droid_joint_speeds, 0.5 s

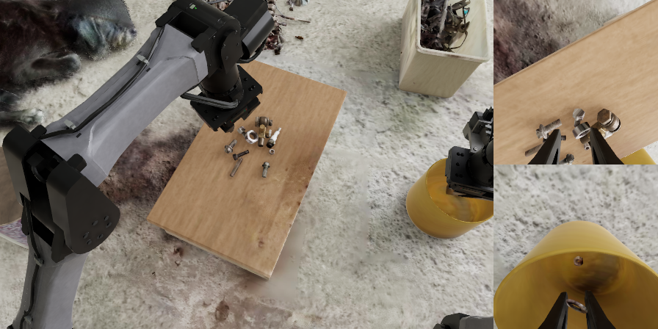R joints -15 89 64 -60 0 1, 273 -377 97, 7 -1 -100, -26 -97 -1, 19. L joints -37 130 133 -82 1 -77, 380 24 163, 14 -11 -98, 63 -75 18, 31. Camera 2 -3 723, 46 1 -89, 0 -100 -1

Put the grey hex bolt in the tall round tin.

[0.00, 0.02, -0.07, 0.08, 0.00, 0.00, 0.85, -0.01, 0.08, 0.11, -0.05, -0.01, 0.02, 0.66]
